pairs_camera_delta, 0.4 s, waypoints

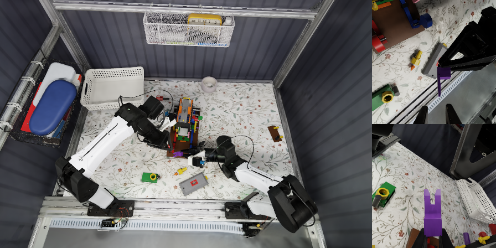R -9 124 859, -98 -4 22, 1 -99 -13, 15. L -72 95 809, 50 56 66, 74 11 -66, 21. Camera 981, 2 -48 -88

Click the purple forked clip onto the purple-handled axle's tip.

R: position x=+16 y=-10 z=+7 rotation rx=-18.5 ry=-3.3 rz=+7.2 grip=-15 | L: position x=-12 y=-18 z=+27 rotation rx=-1.7 ry=-3.7 rz=-14.0 grip=+9
